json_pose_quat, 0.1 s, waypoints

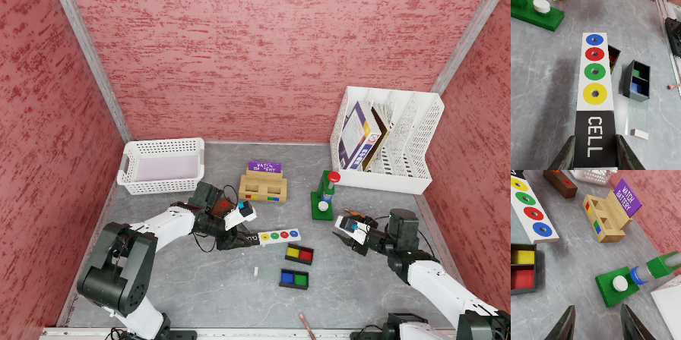R 295 -200 120, 62 63 -47, 78 -42 47, 47. L 267 79 91, -2 -80 -59, -96 -15 24, 38. Camera -128 71 884, 64 -2 -77, 0 -100 2
{"right": {"position": [0.295, -0.200, 0.120], "rotation": [0.059, -0.669, -0.536, -0.511], "gripper": 0.047}, "left": {"position": [0.267, 0.079, 0.091], "rotation": [0.365, 0.712, -0.538, 0.265], "gripper": 0.038}}

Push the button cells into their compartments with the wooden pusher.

{"right": {"position": [0.328, -0.258, 0.095], "rotation": [0.172, -0.708, -0.498, -0.471]}, "left": {"position": [0.264, 0.077, 0.095], "rotation": [0.374, 0.704, -0.541, 0.266], "gripper": 0.000}}
